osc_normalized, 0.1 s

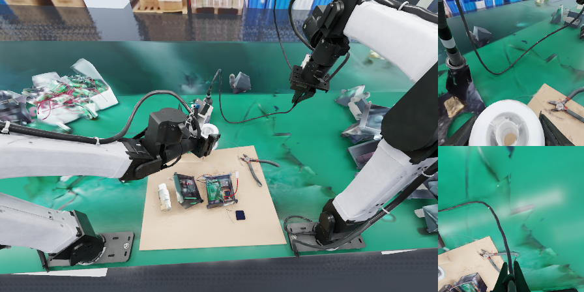R 355 -272 193, 16 4 -99, -31 -95 -9, 5. L 287 1 130, 69 -60 -41, -67 -75 -2, 65. Camera -83 -2 552, 59 -5 -80, -5 -100 2

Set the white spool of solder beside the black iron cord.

[0.000, 0.000, 0.000, 0.000, 0.000, 0.000, 1.00, 0.007, -0.099, -0.002, 0.002, -0.003, -0.016, 0.47]
